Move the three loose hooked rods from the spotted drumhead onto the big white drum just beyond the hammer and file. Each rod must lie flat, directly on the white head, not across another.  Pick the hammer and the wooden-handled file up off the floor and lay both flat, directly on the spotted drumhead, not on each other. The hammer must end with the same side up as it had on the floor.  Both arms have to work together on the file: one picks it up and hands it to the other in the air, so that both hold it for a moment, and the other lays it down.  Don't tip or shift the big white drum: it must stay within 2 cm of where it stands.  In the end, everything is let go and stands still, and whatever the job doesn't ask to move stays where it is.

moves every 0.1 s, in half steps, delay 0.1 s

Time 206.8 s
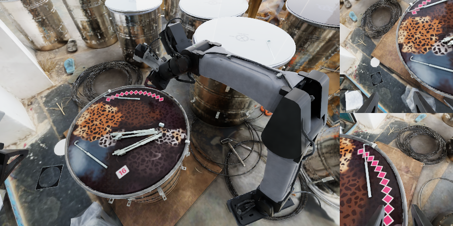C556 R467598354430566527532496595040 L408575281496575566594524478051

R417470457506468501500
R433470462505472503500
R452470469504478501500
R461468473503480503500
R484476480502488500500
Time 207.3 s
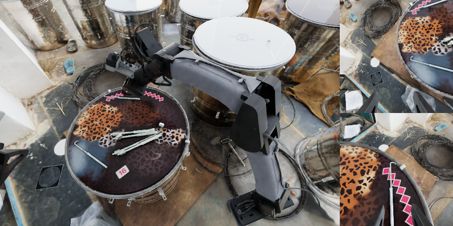C556 R450599348426566515515495599040 L408575281496575566594524478051

R506486483498492498500
R515484489
R515478495
R513474497
R513472499
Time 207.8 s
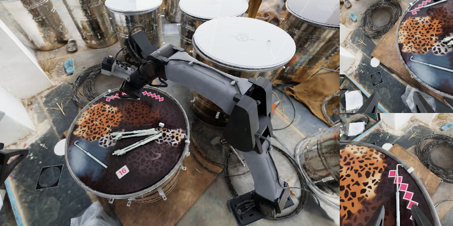C556 R449601346427567512512497599040 L408575281496575566594524478051

R513470499
R511470498
R511468498
R513468499
R511468498
R511468498
R511468498
R511468498
R511468498
R510468500
R508468500505500505500
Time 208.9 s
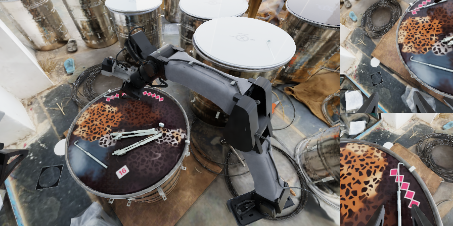C556 R449601345427568510511497599040 L408575281496575566594524478051

R506470499505500505500
R504472499505500505500
R504472499
R510478512503502503500
R513484525
R512502529502502500500
R509532531497502495500
R505558515492502492500
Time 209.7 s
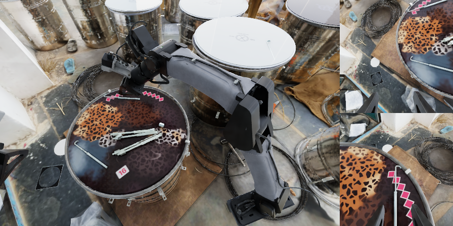C556 R450598347426566512511495599040 L408575281496575566594524478051

R499568504490500490500
R501562496490498490500
R504564493488498489500
R504566493488500489500
R504566493488500489500
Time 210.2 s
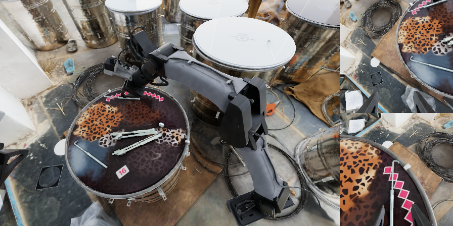C556 R450605348428569509510498599040 L408575281496575566594524478051

R504556493490500490500
R504550493492500492500
R506518491495500495500
R508486490500500500500
R506506491498500498500
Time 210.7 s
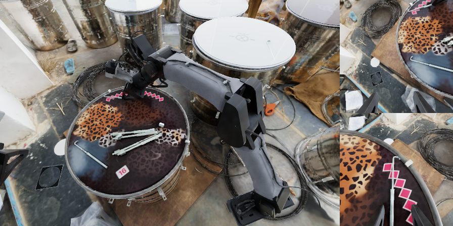C556 R450607348429570508510499599040 L408575281496575566594524478051

R504526493495500495500
R504526493495500495500
R504524493495500495500
R504524493495500495500
R504524493495500495500
R504524493495500495500
R504524493495500495500
R501524494
R501522494
R501518496
R501516496
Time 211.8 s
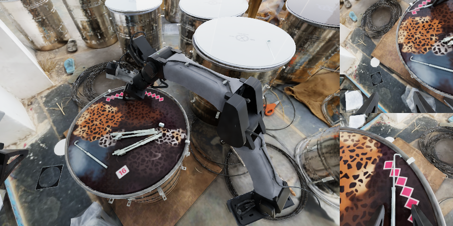C556 R451608348430571507510500599040 L408575281496575566594524478051

R501516496
R500516498
R498514498
R498514498
R498514498
R498514498
R498514498
R498514498
R498514498
R498514498
R498514498
R500510500
R500508500
R500506500
R500506500
R500506500
R500506502
R500506502
R500506502
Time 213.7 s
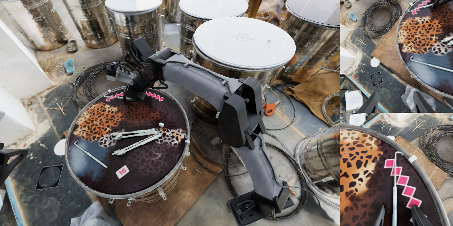C556 R451610347431572506510501599040 L408575281496575566594524478051

hold
hold
hold
R500502500500502500460
R500502500500502500460
R500500502502502500484
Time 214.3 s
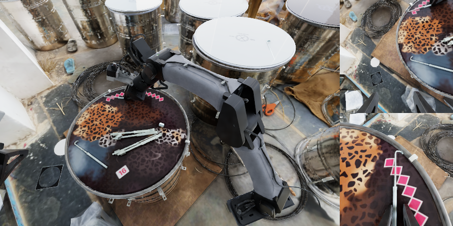C556 R451610347431572506510502599011 L408575281496575566594524478051

hold
hold
hold
hold
hold
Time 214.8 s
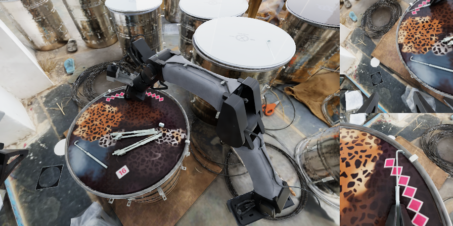C556 R450610347431572506510501599006 L408575281496575566594524478051

hold
R504498501
R504498501
R504498501
R504498501
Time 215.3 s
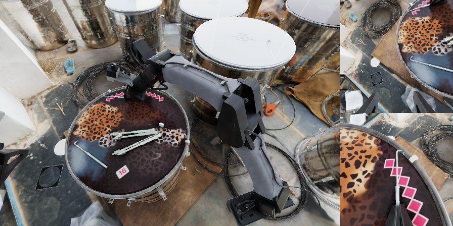C556 R450610347430571506510501600006 L408575281496575566594524478051

R504498501
hold
hold
hold
hold
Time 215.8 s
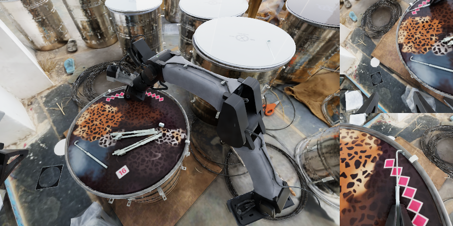C556 R450610347430571506510501600006 L408575281496575566594524478051

hold
R502452500506502510496
R502404500514502520496
R512368501519502525496
R516332502524504532496
R554324526529516533496
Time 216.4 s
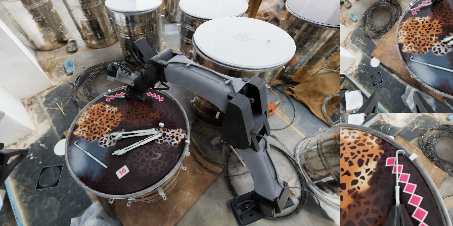C556 R452607346430571509512500599006 L408575281496575566594524478051

R590334547530530529496
R627370572525544524496
R647400593522554521496
R653424594520556521496
R650432589518554518496
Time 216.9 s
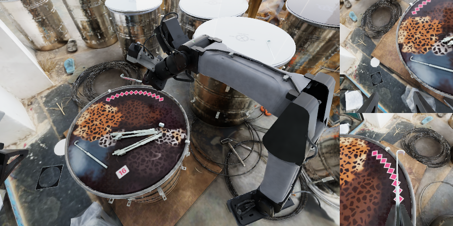C556 R475593352432567529534494594006 L408575281496575566594524478051

R647426586520554519496
R645418584522552519496
R649418583523552517496
R652420581523552515496
R654424582524554514496
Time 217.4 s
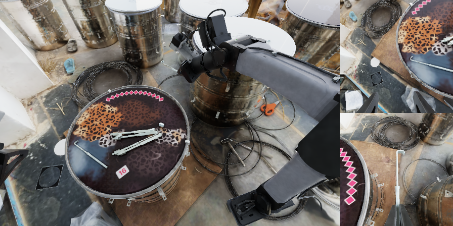C556 R510593366448568553568495573006 L408575281496575566594524478051

R655428578522554513496
R654436582520552511496
R657444587518552510496
R658448583517552508496
R660452583515554505496
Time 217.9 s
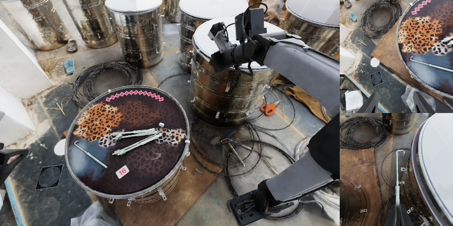C556 R542594377470568566590497544006 L408575281496575566594524478051

R659452587515554505496
R663454588515554505496
R664458584513552505496
R664458580514552503496
R652466573512548503496
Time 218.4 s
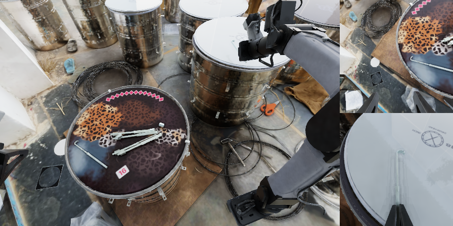C556 R571593389492568573599497513006 L408575281496575566594524478051

R641476567510546502496
R608502557503534503496
R581522551500526502496
R549526538500514502496
R530518529500508502496
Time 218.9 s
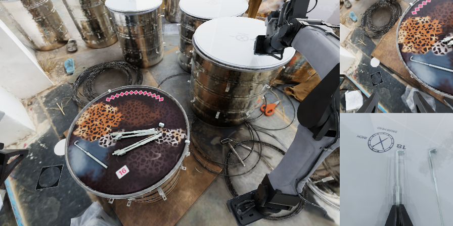C556 R592600398510571570599498488006 L408575281496575566594524478051

R513506525503500503496
R504500526506498501496
R501502525503496503496
R497504524503494503496
R497506522503494503514
R495508521503492503500
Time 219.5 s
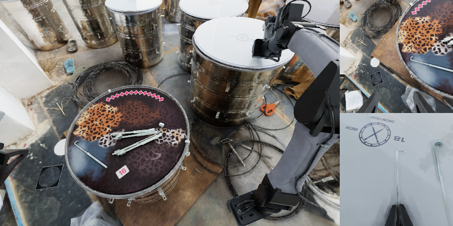C556 R593602399510573568599498488008 L408575281496575566594524478051

R496508520503494503500
R496506520503494503490
R497494524505494503512
R498482526508494502518
R497492522505494503513
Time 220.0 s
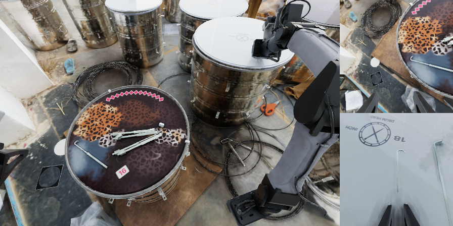C556 R593602399510573568599498488024 L408575281496575566594524478051

R496502518503494503500
R496502518503494503500
R496502518503494503500
R496502518503494503500
R496502518503494503500
R496502518503494503500
R496502518503494503500
R496502516503494503500
R499502512
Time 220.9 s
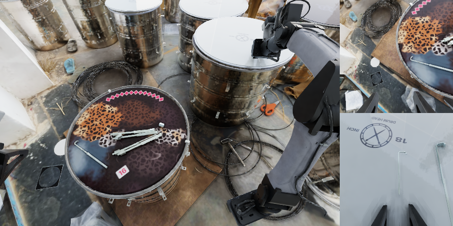C556 R592602400508572569599500489030 L408575281496575566594524478051

R502500509
R503500507
R503500507
R503500505
R505500505
R503500505
R503500505
R503500505
R505500505
R503500505
R503500505
R503500503
R503500503
R503458497513500499500
R502414492523500497500
R501380478530500494500
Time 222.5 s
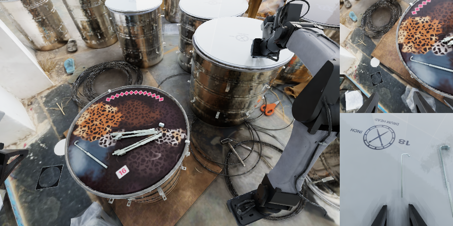C556 R591602401506572569600500491030 L408575281496575566594524478051

R501346461536500494500
R473328439541496493500
R445328424543490493500
R409372412536484496500
R379414411527478500500
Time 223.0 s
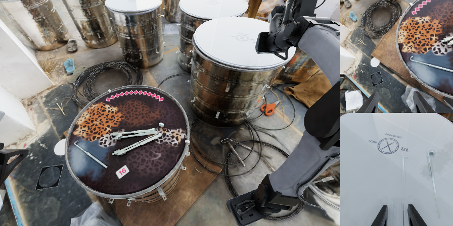C556 R587588392505565576600500493030 L408575281496575566594524478051

R369446409521476499500
R377458411519480498500
R383454408518482500500
R385446411522484503500
R387450409520484502505
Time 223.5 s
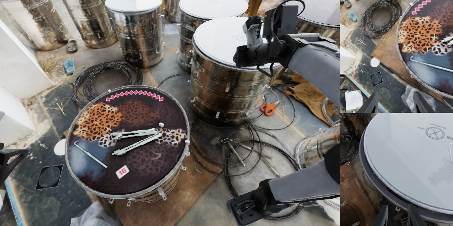C556 R555588371487564575599501517030 L408575281496575566594524478051

R388462405516486504505
R392470404514486503500
R394476405511488505500
R398476405511488505500
R400474408511488505500
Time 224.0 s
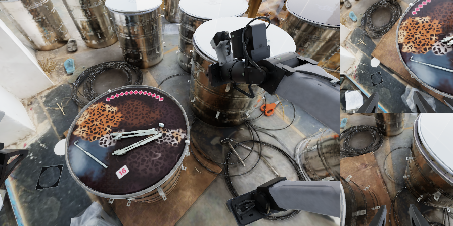C556 R529590354472565571593501536034 L408575281496575566594524478051

R396486415507490504500
R395500421506490501500
R390486426509492506500
R386476431510492510500
R383470437511492513505
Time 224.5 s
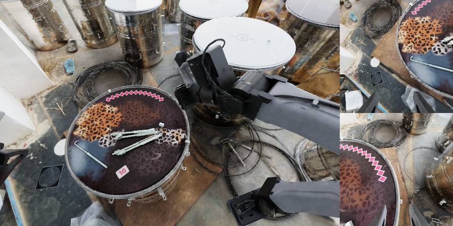C556 R498593332457566561583501556034 L408575281496575566594524478051

R378454440514492518505
R374446441516492520500
R372446439514490522500
R373452437510490519500
R373456435510490519500
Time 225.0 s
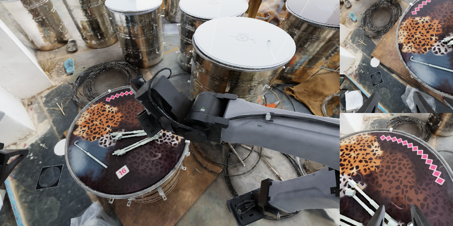C556 R473595315447566553572502569039 L408575281496575566594524478051

R380460434509490516500
R386466433507490514500
R397468440504490511505
R404470442502488509505
R423472450503488507500
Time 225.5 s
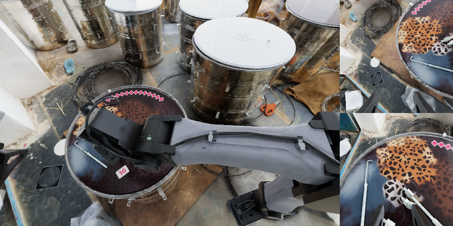C556 R444597297437565542558504581043 L408575281496575566594524478051

R437476453501488504500
R451476462501490504500
R458476468501492504500
R482486482502496502500
R502494492502500498500
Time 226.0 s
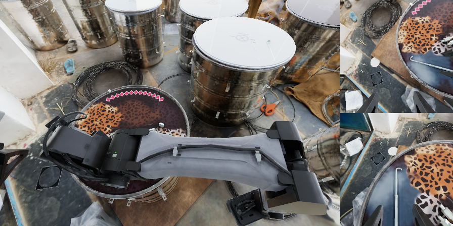C556 R432598288433565536552505586043 L408575281496575566594524478051

R510490500
R510488502
R510488502
R510488502
R510488502
R510488502
R510488502
R510488502
R510488502
R510486502
R507486504
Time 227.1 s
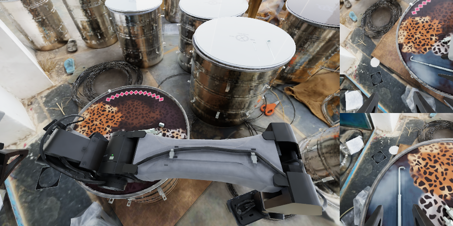C556 R433599288434566536551504586043 L408575281496575566594524478051

R507486504
R507486504
R504500511502504498500
R498516516501504494500
R494534519502504492500
R488548524500504490500
R492550517500502490500
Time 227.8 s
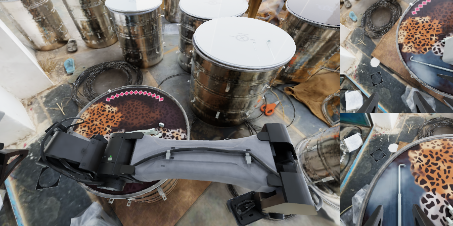C556 R432605288437569536551502586043 L408575281496575566594524478051

R497542512500502490500
R500528508502502492500
R500526508502502492500
R501520506
R500518508
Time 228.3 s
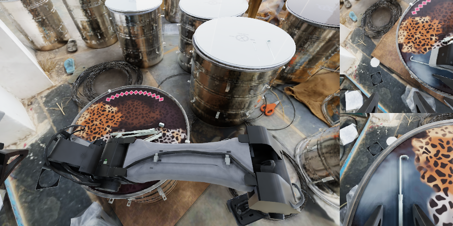C556 R432610288440572535551500586043 L408575281496575566594524478051

R502490509502502502500
R506462510503502507500
R504482509503502503500
R501502506502502498500
R502502509
R502502511
R502502509
R502502509
R502502509
R502502511
R502502509
R502502509
R502502509
R502502509
R502502509
R500502508
R501502506
R501502506
R501502504
R501500504
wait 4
R500502502500500500460
R500500502500500500460
R500502502500500500479
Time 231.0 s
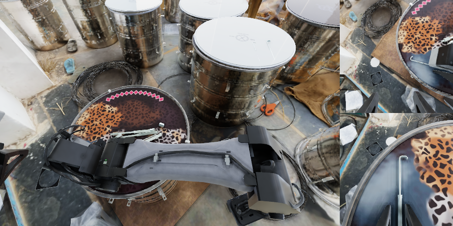C556 R432610288440572536551500586014 L408575281496575566594524478051

R500502500500500500495
R500502500500500500495
R500502502500500500495
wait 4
R502460500502500511495
R504418501503500521495
R510378502506502530495
R516340502507502541495
R549322536509512543495
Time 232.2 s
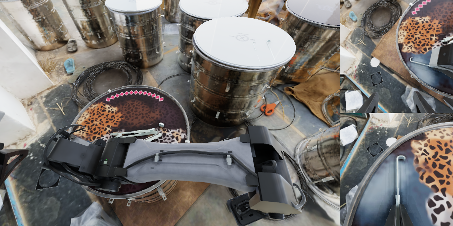C556 R432606288438570536551500586006 L408575281496575566594524478051

R579326567509522543495
R609366598509530535495
R624408614509534525495
R626438606506532520495
R620448595504526517495
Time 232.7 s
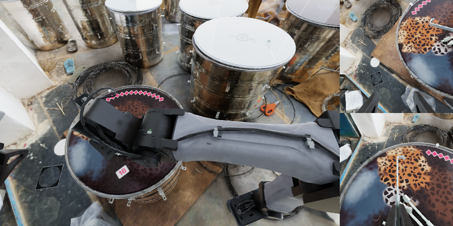C556 R453591306440563549565502576006 L408575281496575566594524478051

R621450589504524517495
R622448587504524517495
R623450583504522517495
R621454581503520515495
R621460581503520513495
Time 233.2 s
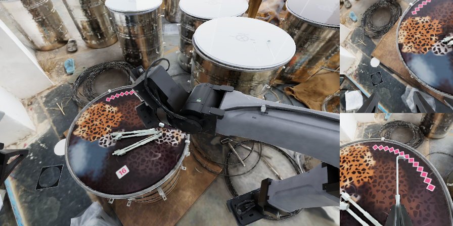C556 R481592327454564561581501559006 L408575281496575566594524478051

R619460580504520511495
R618464578504518511495
R616466575504516509495
R613472581505516507495
R605474587503516507495
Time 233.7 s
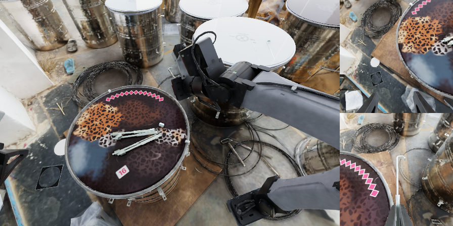C556 R505591347468565569591501542006 L408575281496575566594524478051

R603474587505516507495
R602472593505516507495
R602470595505516507495
R601464597506516508495
R604462595508516508495
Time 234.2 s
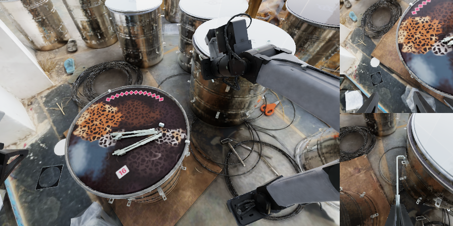C556 R532592367484566573598499522006 L408575281496575566594524478051

R604466595507516506495
R604466595507516506495
R603468597507518506495
R606470594507518506495
R608470592507520504495
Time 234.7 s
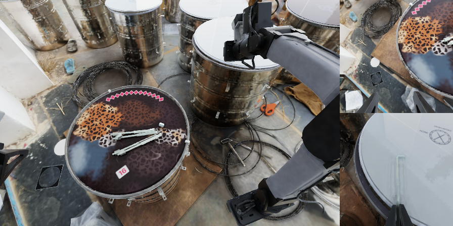C556 R561592390500566575600499501006 L408575281496575566594524478051

R602478584503520503495
R594488576502520502495
R561514555498514502495
R538534539493510503495
R512534519493502505495
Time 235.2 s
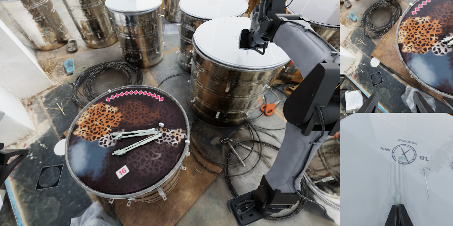C556 R579596405511569572599498488006 L408575281496575566594524478051

R498520516497498505495
R488508508499496506495
R482502508501494506495
R478500507501494506495
R476502507501494506495
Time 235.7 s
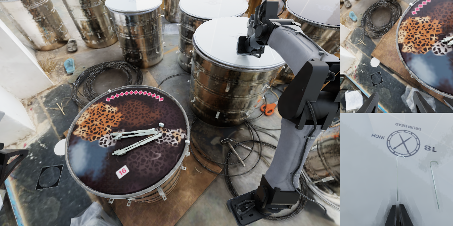C556 R580603406511572568599497488006 L408575281496575566594524478051

R477504503501494506514
R475506503501492506500
R475506503501492506500
R475506503499492506490
R476494505503492507512
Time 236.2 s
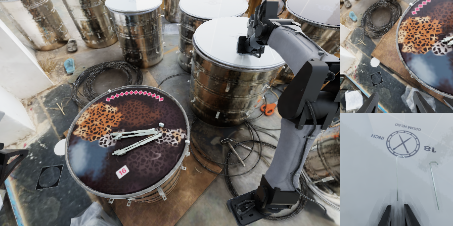C556 R580603406511572568599497487016 L408575281496575566594524478051

R477482509505494507517
R478492505503494507512
R477502501499494506500
R478502499499494506500
R478502499499494506500
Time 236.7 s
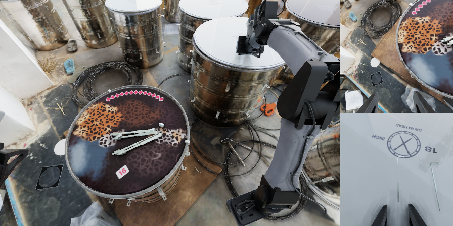C556 R579603407511572568599497488029 L408575281496575566594524478051

R478502499499494506500
R478502499499494506500
R478502499499494506500
R480502500499494506500
R482502500499494506500
R488502499
R494502499
hold
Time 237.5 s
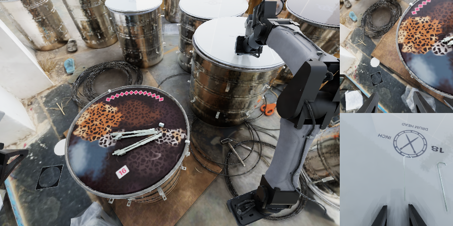C556 R577603407508573568599499490029 L408575281496575566594524478051

hold
hold
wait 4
R499454496512500501500
R498408489525500499500
R498374473531500501500
